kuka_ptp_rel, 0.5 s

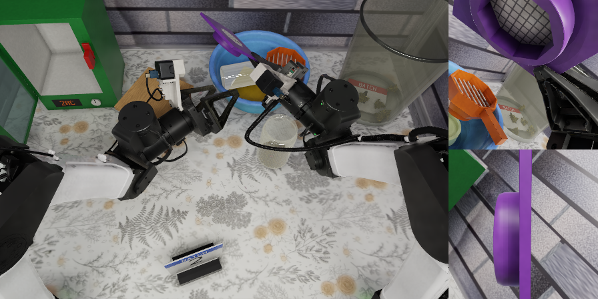R joints 18 108 51 70 -25 -38, 456 -72 255, 70 69 20, 40 -61 69, 5. L joints -32 107 47 66 19 -40, 404 -4 215, 64 -76 8, -64 -47 61, 93. Camera -3 -2 709, 49 -2 -87, 0 -100 2

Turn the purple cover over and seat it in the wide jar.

R: PTP_REL {A1 -7.22, A2 -4.30, A3 -6.65, A4 -2.24, A5 -12.14, A6 -12.61}
R: GRIP(0.0)
L: PTP_REL {A1 -7.09, A2 3.15, A3 -3.09, A4 -0.68, A5 -7.86, A6 13.47}
L: GRIP(94.0)
